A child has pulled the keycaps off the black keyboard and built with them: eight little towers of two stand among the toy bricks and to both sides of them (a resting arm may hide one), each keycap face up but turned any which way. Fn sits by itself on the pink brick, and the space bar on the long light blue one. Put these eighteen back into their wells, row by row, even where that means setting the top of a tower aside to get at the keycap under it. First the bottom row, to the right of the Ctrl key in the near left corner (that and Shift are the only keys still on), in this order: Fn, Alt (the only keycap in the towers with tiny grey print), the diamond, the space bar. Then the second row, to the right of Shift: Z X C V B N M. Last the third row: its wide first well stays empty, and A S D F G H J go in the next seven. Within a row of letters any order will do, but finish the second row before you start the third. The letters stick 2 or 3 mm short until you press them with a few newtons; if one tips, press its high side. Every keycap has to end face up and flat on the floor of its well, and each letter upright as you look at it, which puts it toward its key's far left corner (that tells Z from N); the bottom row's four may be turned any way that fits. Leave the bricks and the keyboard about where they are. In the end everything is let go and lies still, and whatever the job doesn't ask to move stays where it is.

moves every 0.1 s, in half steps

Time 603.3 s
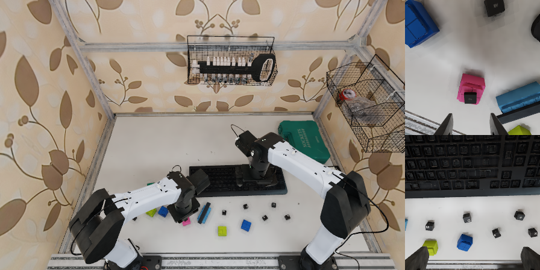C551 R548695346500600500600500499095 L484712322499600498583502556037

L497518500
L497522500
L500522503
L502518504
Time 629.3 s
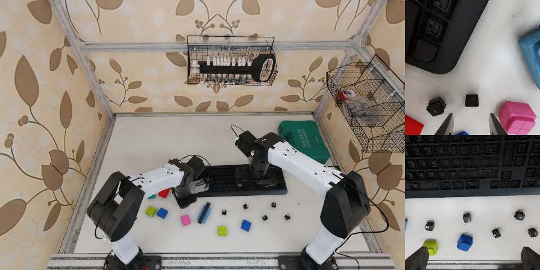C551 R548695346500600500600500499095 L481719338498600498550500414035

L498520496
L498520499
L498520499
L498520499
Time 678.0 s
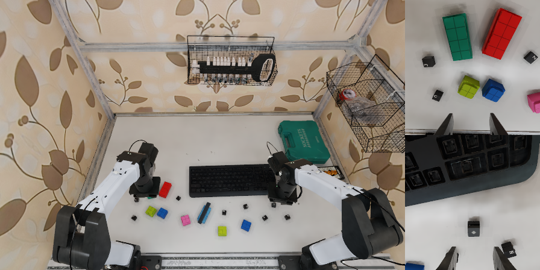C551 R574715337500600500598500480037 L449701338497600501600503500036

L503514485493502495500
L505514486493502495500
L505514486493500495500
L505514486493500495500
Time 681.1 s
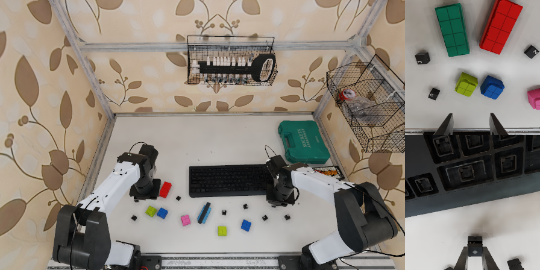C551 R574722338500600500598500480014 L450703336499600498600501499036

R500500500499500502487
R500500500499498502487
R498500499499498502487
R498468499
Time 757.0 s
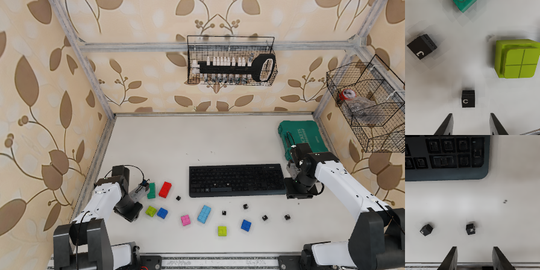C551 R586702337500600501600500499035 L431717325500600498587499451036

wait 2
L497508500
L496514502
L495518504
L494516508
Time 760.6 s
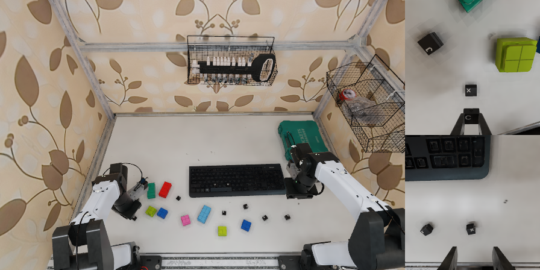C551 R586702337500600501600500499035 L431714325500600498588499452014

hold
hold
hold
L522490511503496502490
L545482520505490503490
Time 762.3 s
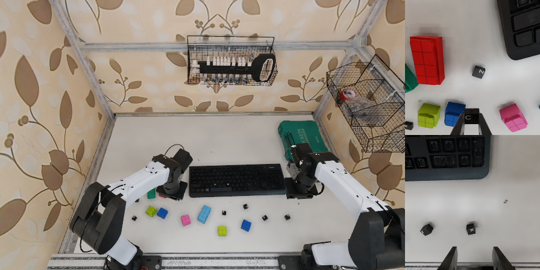C551 R586702337500600501600500499035 L473710342494600506596507473014

L574512548513476509490
L574514545513476509490
L574516545515476510490
L572518544514478512490
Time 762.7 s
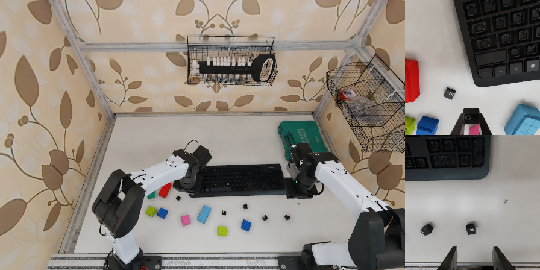C551 R586702337500600501600500499035 L487710348493599511598509483014

L570520543514478512490
L567522540512480511490
L537520527508484513490
L531524522508484513490
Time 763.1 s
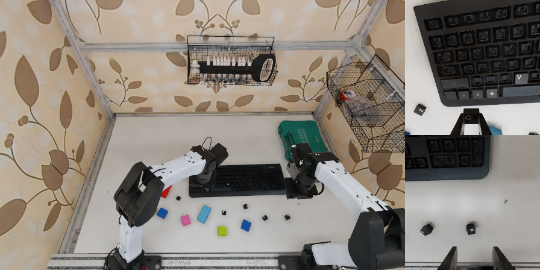C551 R586702337500600501600500499035 L499712354492599515599509492014

L526524519507486515490
L532528520508488513490
L529528518508490513490
L518526513505490513490
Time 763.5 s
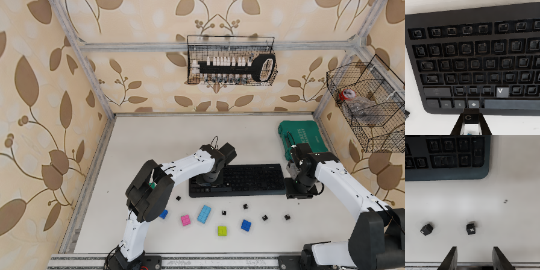C551 R586702337500600501600500499035 L506713357490598517599510498014

L511526513505492513490
L506528509505492513490
L501532506505494513490
L501532506507496515490
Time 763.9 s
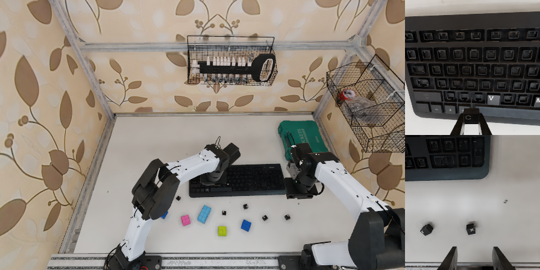C551 R586702337500600501600500499036 L508715358489598517599511502014

L503532507508496513490
L506530509508496513490
L503526510507496510490
L500522510506498509490
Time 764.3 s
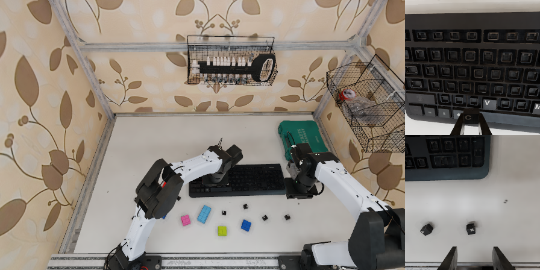C551 R586702337500600501600500499036 L510717359487598518599512505014

L495520507505500511490
L495520507505500511490
L495520507505502511490
L494520505505502511490
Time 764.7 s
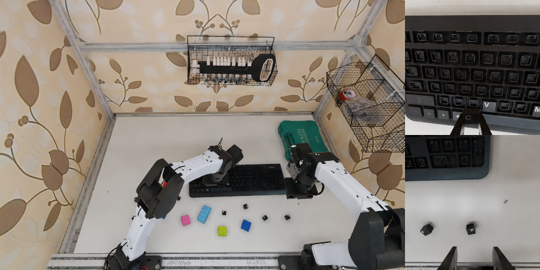C551 R586702337500600501600500499036 L510717359487597518599512505014

L495518504503502510490
L496510502504502505490
L499504502
hold
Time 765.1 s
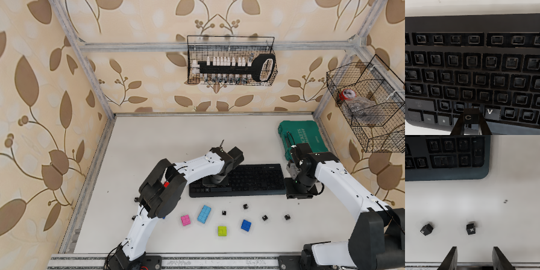C551 R586702337500600501600500499036 L509719360483596520599516505014

hold
L498502496
L498502496
L496502495
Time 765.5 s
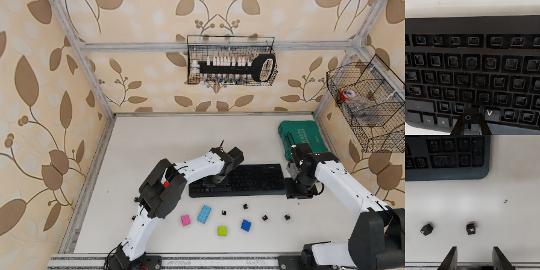C551 R586702337500600501600500499036 L509719360483596520599516505014

L498500496
hold
L501496498
L502496501
L502496501
L502496501
L502496501
L502496501
L502496501
L502496501
L502496501
L502496501
L503502500500500500505
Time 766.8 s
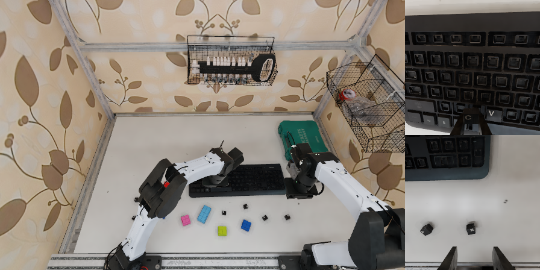C551 R586702337500600501600500499036 L509720359482596520598517505014

L506508499
L506510499
L504510498
L504510498
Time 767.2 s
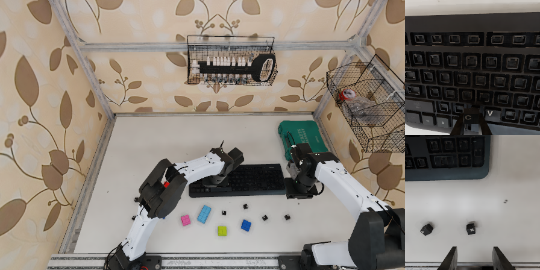C551 R586702337500600501600500499036 L509720359483596520599516505014

L502510497
L501510496
L501510496
L500510497
L500510497
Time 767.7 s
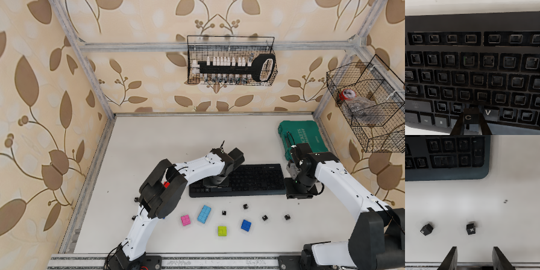C551 R586702337500600501600500499036 L510720359483596521599516504014

L497508498
L497508498
L498508499
L498508499
L498506499
hold
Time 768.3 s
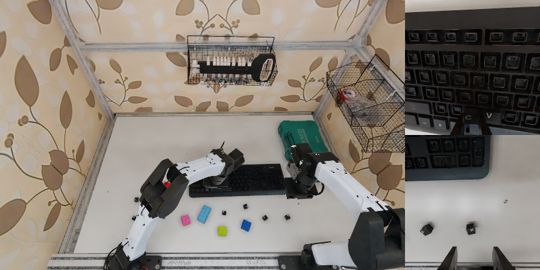C551 R586702337500600501600500499036 L509721359482596520598517504014

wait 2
L504500498
L505502496
L506502495
L505502493
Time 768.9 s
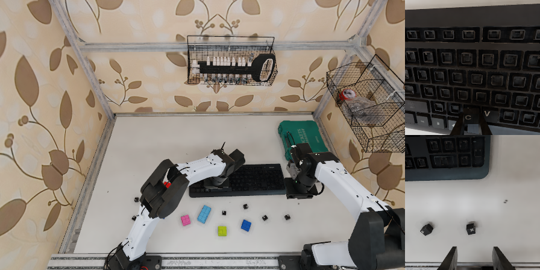C551 R586702337500600501600500499036 L510721359483596520598517505014

L502502497
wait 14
L501506498
L501508498
L501510498496500495500
L500510500493500490500
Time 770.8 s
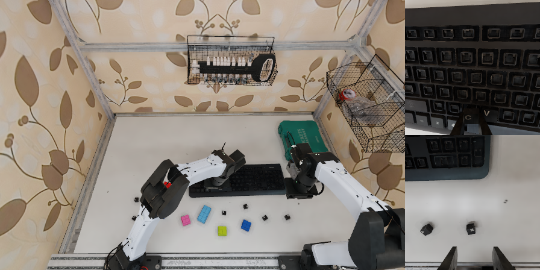C551 R586702337500600501600500499036 L510721358482596521598517505014

L500510500487502484500
L499506502481502479500
L503504500477504474500
L503504500475504473500
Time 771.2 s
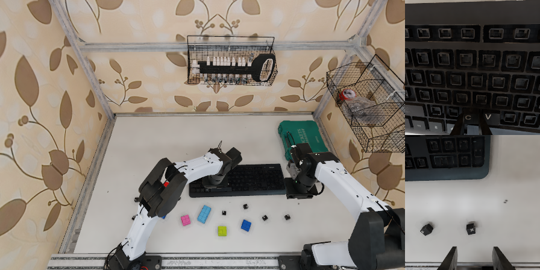C551 R586702337500600501600500499036 L510722359487598516599512504014

L503504500479504475500
L503504500480504476500
L503502500486504482500
L503502500489504487500
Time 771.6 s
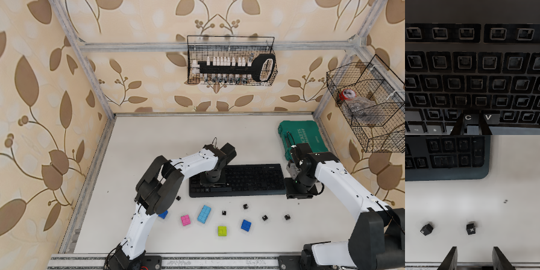C551 R586702337500600501600500499036 L510722359497600506600503504014

L503502500494504491500
L500502500497502493500
L499502502497502493500
L499502502496502495500
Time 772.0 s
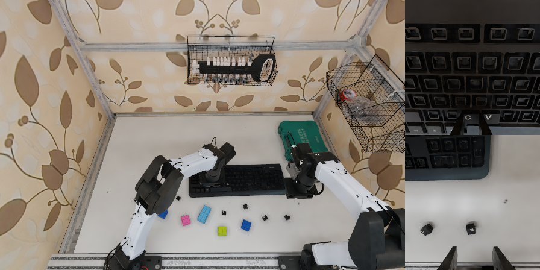C551 R586702337500600501600500499036 L510722359498600506600502504014

L500498500500502497514
L500496500500500500500
L502496501
L512496501499502494490
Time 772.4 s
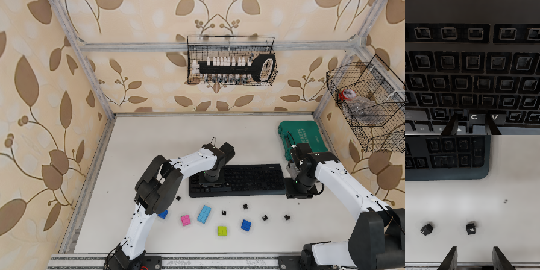C551 R586702337500600501600500499036 L508722359495600506600505504027

L512482501499502494490
L508468499501502496494
L504468501
L503468502
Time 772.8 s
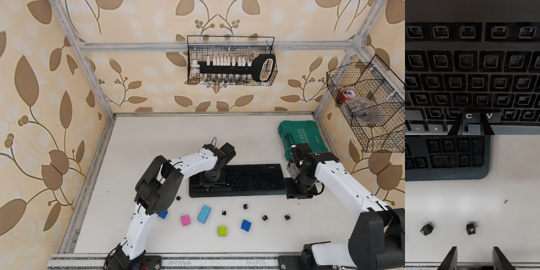C551 R586702337500600501600500499036 L509722358497600506600503503017

L503470502
L504472505
L504472505
L503472507
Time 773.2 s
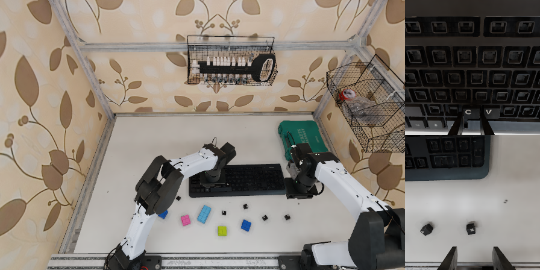C551 R586702337500600501600500499036 L510722358497600504600503503017

L503474507
L503478507
L501482506
L499484504
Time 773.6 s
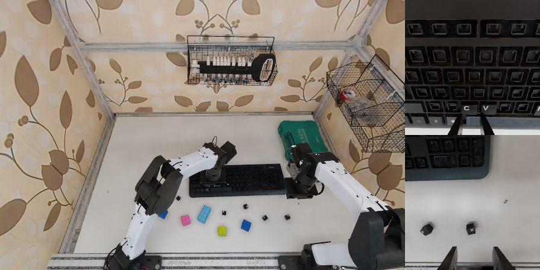C551 R586702337500600501600500499036 L510720358497600505600502503017

L499486504
L499492504
hold
hold
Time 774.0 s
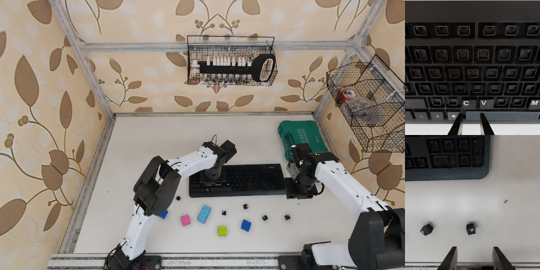C551 R586702337500600501600500499036 L510718358498600506600501503017

hold
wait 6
L480488491497504500519
L458476483497510500519
L433472470497514500511
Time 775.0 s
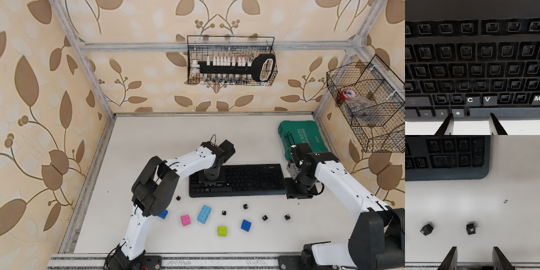C551 R586702337500600501600500499036 L508717357499600505600501500036

L415472464496516502500
L412478462496518502500
L441492473497514500500
L440500470497514500500
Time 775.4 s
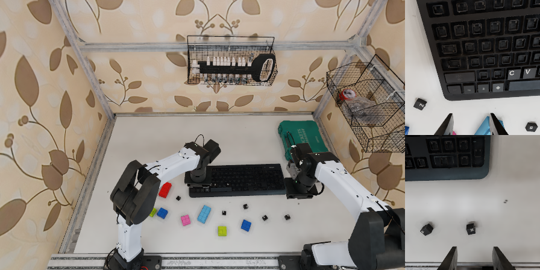C551 R586702337500600501600500499036 L495712352498600504600502494036

L436504469497516500500
L419502462496518502500
L441498476499514502500
L444500475500514500500
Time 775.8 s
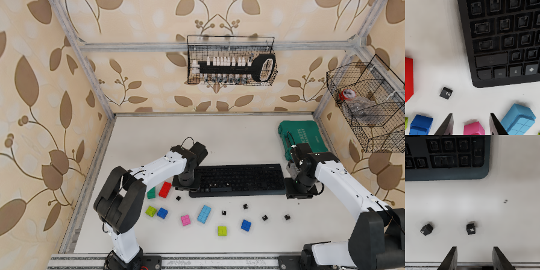C551 R586702337500600501600500499036 L485711348498600503599502488036

L438506470497516500500
L419510459496518502500
L438506473497514500500
L441504473498516499500
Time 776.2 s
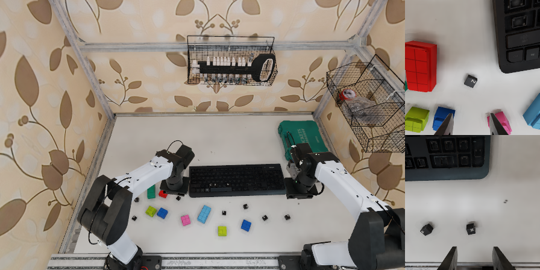C551 R586702337500600501600500499036 L474710344498600503598502482036

L437508468497518500500
L420512458494518501500
L440510470497514500500
L443510469497516500500
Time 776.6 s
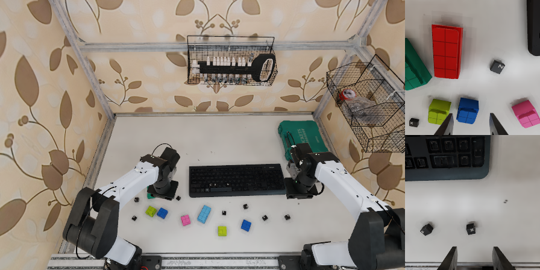C551 R586702337500600501600500499036 L463710340499600503597502477036

L438516463494518501500
L422518454493520500500
L443514467494516501500
L446514466494520501500
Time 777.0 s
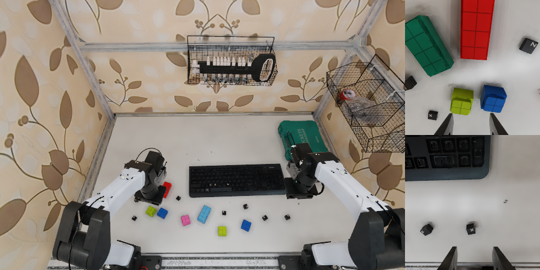C551 R586702337500600501600500499036 L452710336499600503596502471036

L442518461493522500500
L423522453493520500500
L445518463496518499500
L457520467494522498500
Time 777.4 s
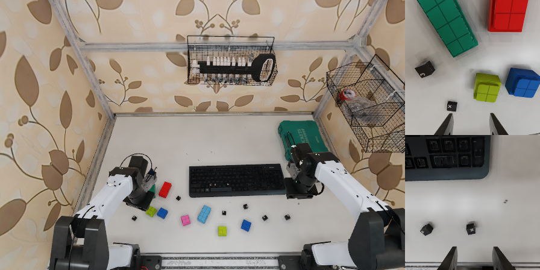C551 R586702337500600501600500499036 L442712332498600502595502468036

L462524471494522498500
L457526467492518497500
L462522471494516498500
L473518479497516498500
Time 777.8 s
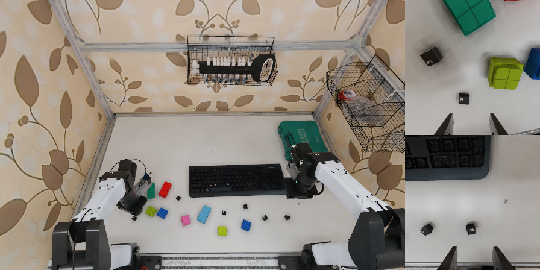C551 R586702337500600501600500499036 L435714328498600499592501460036

L483522483497516498500
L489524485497514498500
L490524486498512496500
L492524487498508496500
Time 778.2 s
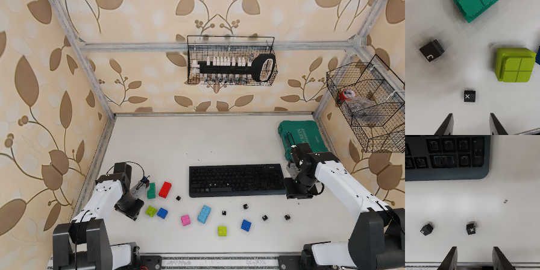C551 R586702337500600501600500499036 L432715326498600499589501455036

L491524489498508496500
L493526490498508496500
L497522490498506496500
L503520490
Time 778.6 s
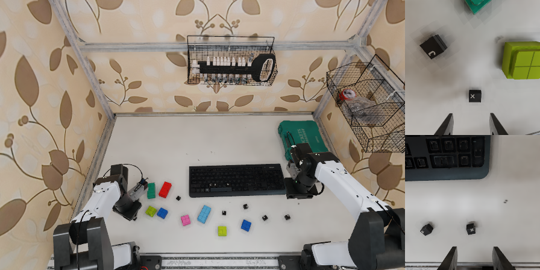C551 R586702337500600501600500499036 L430717326498600499588501452036

L506516492
L506516492
L507516490
L507516490
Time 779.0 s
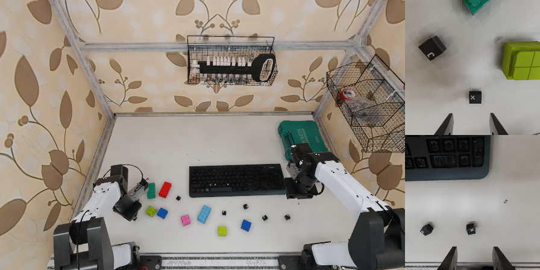C551 R586702337500600501600500499036 L430717326498600500587501451036

L506512492
L503508495
L501504498
hold
